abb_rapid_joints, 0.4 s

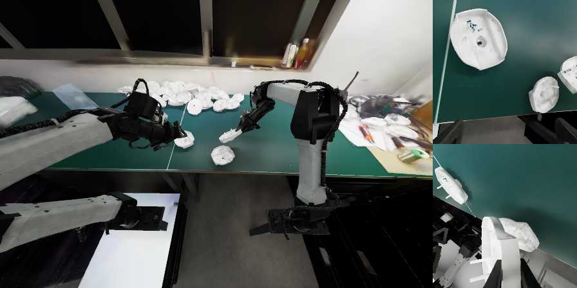R joints 12 131 112 -83 -44 15, 372 -111 108, -29 66 -70, -25 -76 -61, 19. L joints -20 68 51 -40 12 -39, 273 173 152, 44 -38 -82, 16 -86 48, 91. Camera -71 -4 557, 62 1 -78, 2 -100 0
T_ROB_R: MoveAbsJ [11.9,131.0,112.2,-83.1,-44.4,15.3], vmax, fine, tool0;
T_ROB_R: g_MoveTo 18.6;
T_ROB_L: MoveAbsJ [-20.0,67.6,50.7,-39.6,11.9,-39.5], vmax, fine, tool0;
T_ROB_L: g_MoveTo 91.3;

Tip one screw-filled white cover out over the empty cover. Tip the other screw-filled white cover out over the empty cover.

T_ROB_R: MoveAbsJ [14.8,129.9,116.0,-78.3,-39.7,7.9], vmax, fine, tool0;
T_ROB_R: g_MoveTo 15.4;
T_ROB_L: MoveAbsJ [-10.7,67.8,63.9,-58.5,10.6,-21.9], vmax, fine, tool0;
T_ROB_L: g_MoveTo 91.4;
